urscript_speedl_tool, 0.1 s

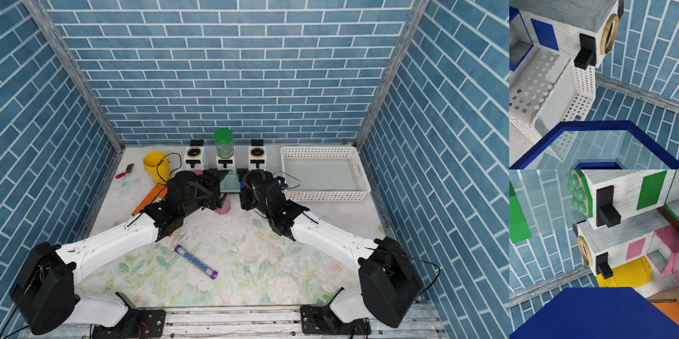R -45 640 479, -51 37 78, 2 91 -42, 65. L -94 640 477, 56 35 75, 1 -91 42, 65. Camera 867, 0 77 64, 100 0 0

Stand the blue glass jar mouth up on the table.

speedl(in_tool([-0.004, -0.001, 0.001, 0.00, 0.00, 0.00]), a=5) # right
rq_move(142) # right
speedl(in_tool([0.000, 0.000, 0.000, 0.00, 0.00, 0.00]), a=5) # left
rq_move(141) # left
